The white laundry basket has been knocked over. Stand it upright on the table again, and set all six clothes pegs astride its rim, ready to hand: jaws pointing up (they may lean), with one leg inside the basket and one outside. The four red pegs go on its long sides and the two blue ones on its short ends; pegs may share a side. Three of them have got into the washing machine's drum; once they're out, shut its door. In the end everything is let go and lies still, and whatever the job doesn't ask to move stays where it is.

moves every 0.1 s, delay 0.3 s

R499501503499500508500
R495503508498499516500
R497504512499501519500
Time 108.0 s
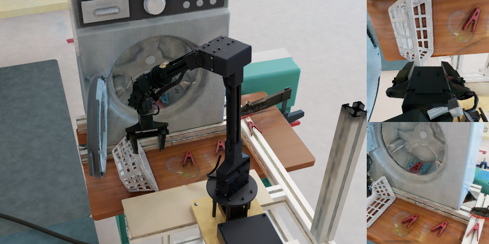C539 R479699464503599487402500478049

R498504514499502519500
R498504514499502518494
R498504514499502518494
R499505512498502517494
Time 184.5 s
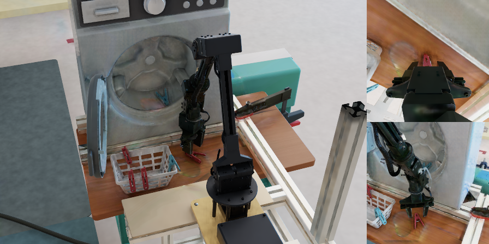C539 R506723492499600501438501421033

hold
hold
hold
hold
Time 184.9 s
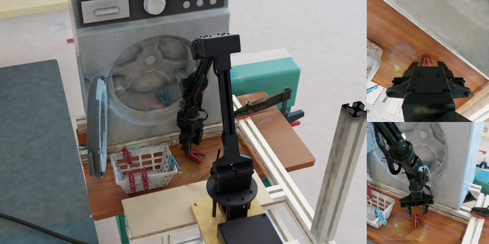C539 R505723493500600500440500420033

hold
hold
hold
R499507500500492500500
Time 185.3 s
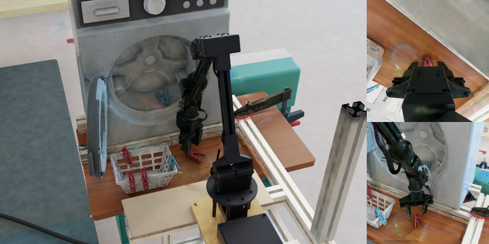C539 R505723493500600500441500419033

R496514500500485500500
R496515500500491500500
R498513502
R500509503
R500507502
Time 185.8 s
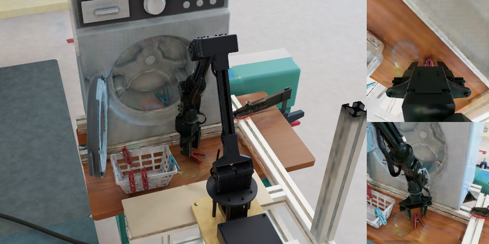C539 R505726492501600497451498413033

R500503502502500500494
R499501502502501500494
R499500502502501501488
R499500502502501501488
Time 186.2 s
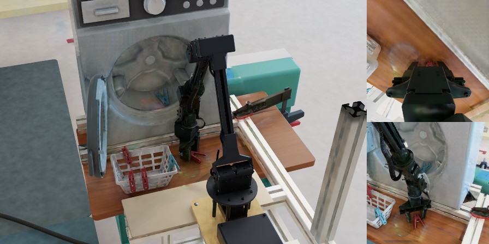C539 R504729492501600497453498412032

R499500502501502501488
R499500502501501501490
R500500501501501500490
R500500502501501500494
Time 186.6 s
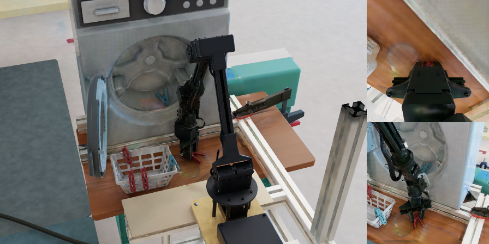C539 R504729492501600498453499412018

R499500501501500501494
R498481500502496508494
R496462500504493514504
R497452499504492516500
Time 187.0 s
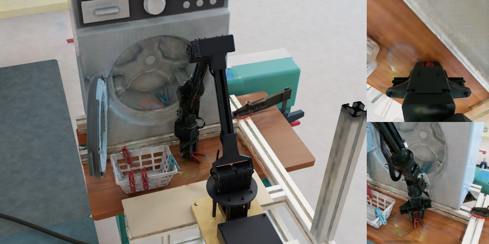C539 R504729492501600498453499412017

R500451498503493517500
R496459496503493517500
R493465496503492517500
R489476492502491517500
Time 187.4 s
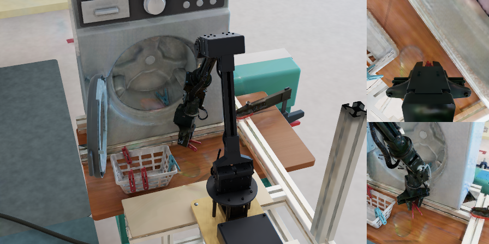C539 R501716493481598503466496406017

R486482491502492517500
R484488489501492517500
R482492489502491517500
R481495488502491517500
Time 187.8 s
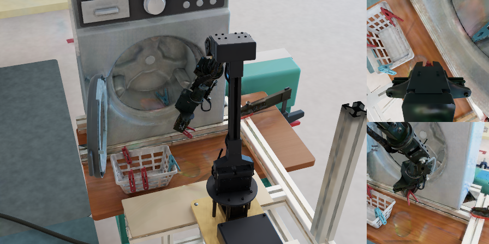C539 R496705492458591504480495402017

R480497488501491518500
R480498487501490518500
R480500486501490517500
R479500487500490517500
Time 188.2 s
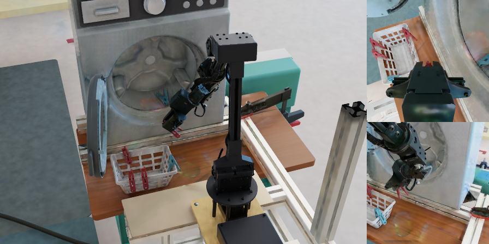C539 R488701489437578503494499400017

R478499487501490518500
R486499491500494511500
R488499491499494509500
R485498490500493512500
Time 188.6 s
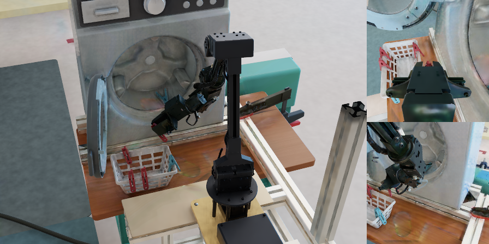C539 R481701485421561497507504400017

R485499491500493512500
R491498494500496508500
R493498495500497507500
R492496496501496508500
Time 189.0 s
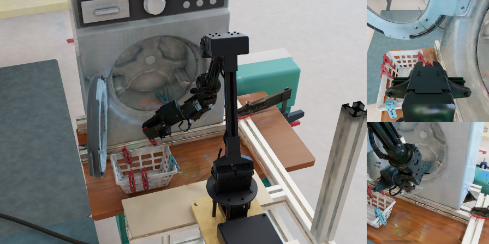C539 R476701482414550491515507401017

R491497495500496507500
R491497496500496507500
R491497496501496508500
R492497496500497508500
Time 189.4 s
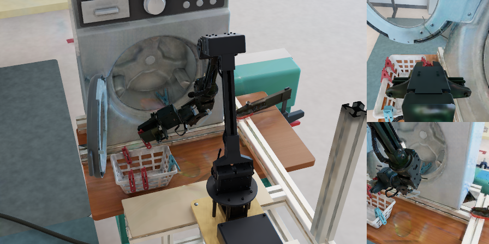C539 R473701480411543487519509402017

R495497497500498505500
R497497499500499503500
R498497500
R498497500
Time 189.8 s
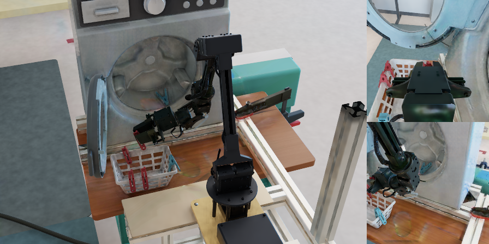C539 R470701479408537484522512403017

R498497500
R499496500
R499498499
hold
hold
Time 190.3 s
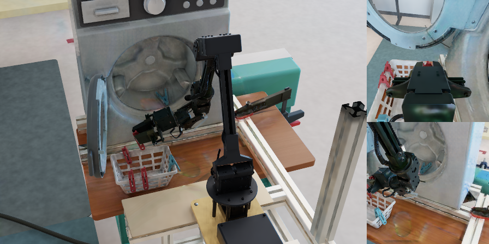C539 R470701479408535483522512403017

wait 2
R501511500
R501522501
R501524501
R502520501
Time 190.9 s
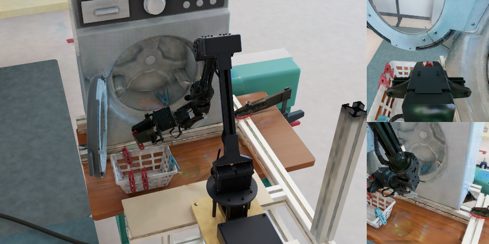C539 R470701479408534483522513403017

R502514502
R502511502
R502506502500501499514
R501502501500500499514
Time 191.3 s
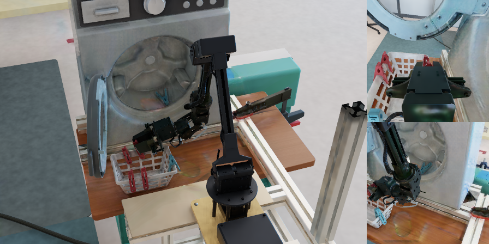C539 R470709479408534482523512404017

R501501502500500499509
R501501502
R502501501
R502501500
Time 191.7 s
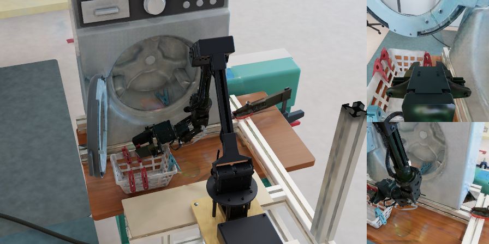C539 R470711479408534482523512404030

R509491502499507495500
R516480505499513491500
R517479509499516490500
R515483511499517490500
R512489511496515488500
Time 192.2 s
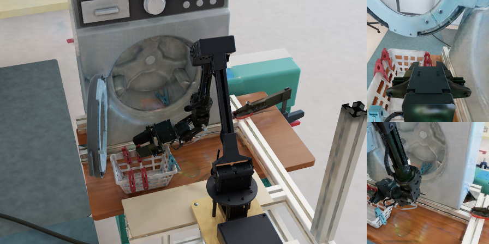C539 R471709479408537485521511403030

R510492511495513486500
R508493510496512485500
R507494508496511485500
R507494508497511485500
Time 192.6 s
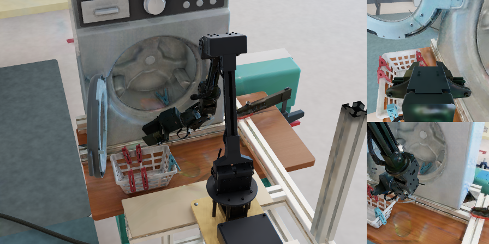C539 R476704483414551502499503400030

R507494508498511485500
R506494509500512486500
R506495509500513486500
R505494510502513487500
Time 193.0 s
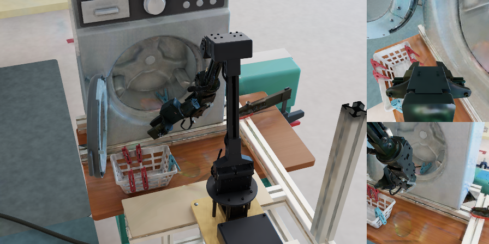C539 R481703487429569511480496402030

R505493511504513488500
R506493512505514489500
R506493512506514490500
R506494512506514492500
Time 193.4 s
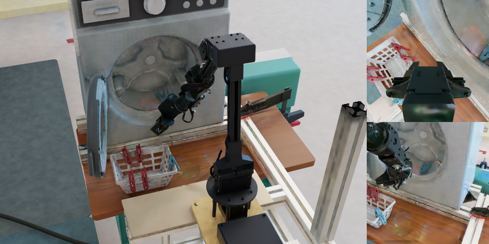C539 R484703490448583521460499408030

R506494513506514494500
R506494513505512496500
R506493514505511497500
R506494514503512496500
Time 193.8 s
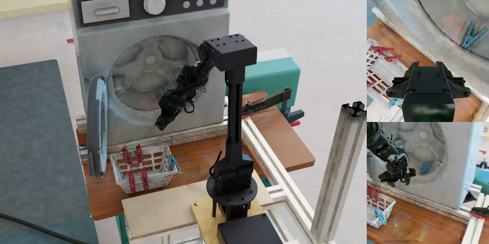C539 R488702494468588534441509420030

R506495514501512496500
R505496514499512494500
R505499513497513492500
R502500514500513490500
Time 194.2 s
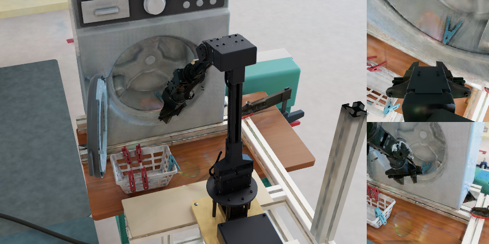C539 R492700499481588543427517433030

R500500515502513488500
R498501508501507493500
R494501506500503497500
R496502507499505496500
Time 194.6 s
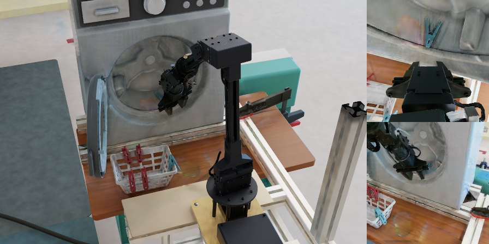C539 R494699505501590544417526450030

R495501508500504496500
R495501507500503497500
R496501506500504497500
R496501506500504497500
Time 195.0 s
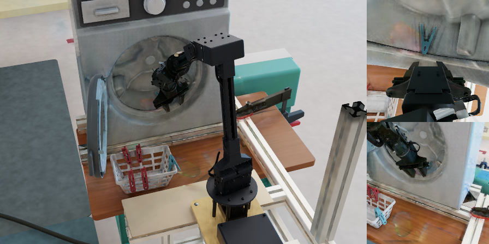C539 R493699509510589544415531456030

R496501506499503497500
R496500505500502497500
R498501502
hold
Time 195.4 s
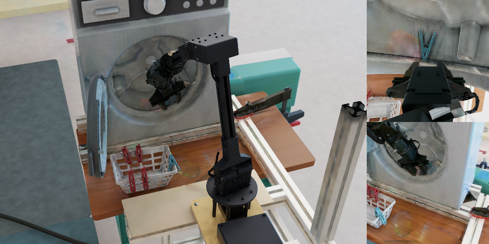C539 R491700511516589542414533461030

hold
hold
hold
R500503507
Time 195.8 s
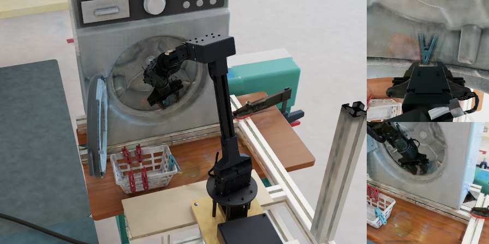C539 R491700512517589542414534462030

R500506513
R499506514
R499506512
R499505508
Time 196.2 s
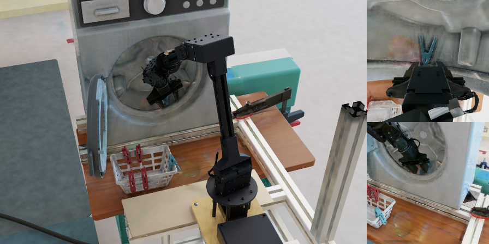C539 R490700514518589542414535462030

R501504505
R502503502499500500494
R503503501499500500494
R504502500499500500488
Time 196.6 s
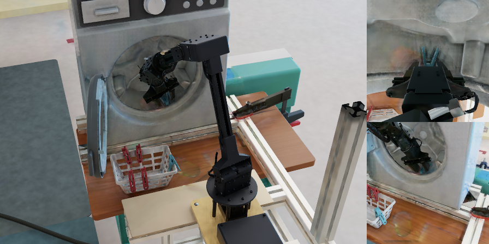C539 R488702517517589543414535462030

R504502500499500500488
R503502500499500500489
R503501501499500500490
R502501501499501500494
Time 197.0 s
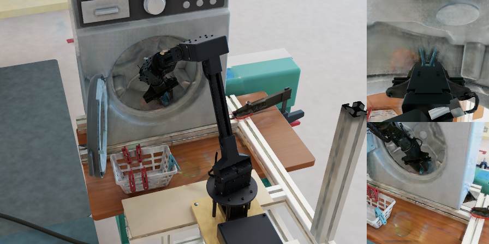C539 R488702518517588543415535462020

R502502500499501500494
R502495494500501500494
R503490488500501500504
R503490479493502498500
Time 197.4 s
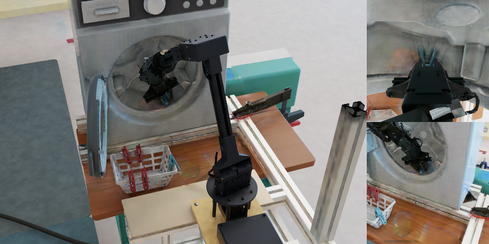C539 R488702518517589543415535461019

R502493472485504496500
R499492473484504496500
R498493473484504496500
R497495475484503496500
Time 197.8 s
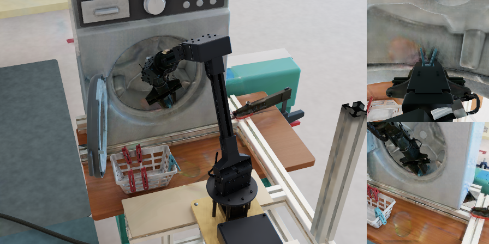C539 R490701512521592534414534462019

R497496477484503496500
R496497480484503496500
R496498480484503496500
R496500481484503496500
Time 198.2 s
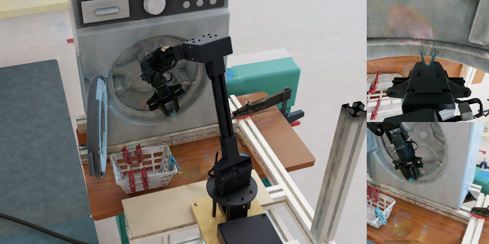C539 R492700501529595508413529461019

R496500482483503496500
R496500483483503496500
R496501483483503496500
R497501483483503496500
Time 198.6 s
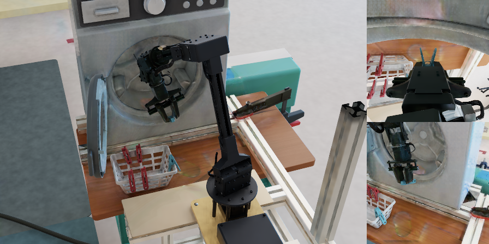C539 R492699493534593482411525461019

R497500485483504496500
R498500485483504496500
R498501485483503496500
R498500486485503496500
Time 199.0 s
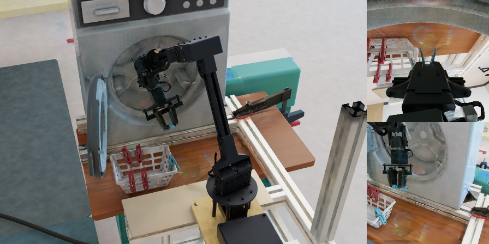C539 R492700486537583458410520461019

R498500489488503497500
R498500491490502498500
R498499495494501498500
R498499495494501499500
